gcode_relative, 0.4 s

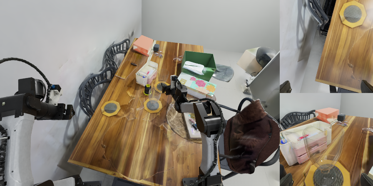R 610 -224 135, 97 21 -12, 21 -98 -1, 92. L 274 353 303, 44 -1 -90, -1 -100 0, 93. Camera -58 12 825, 64 -3 -76, -4 -100 0

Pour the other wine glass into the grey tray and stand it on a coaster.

M2
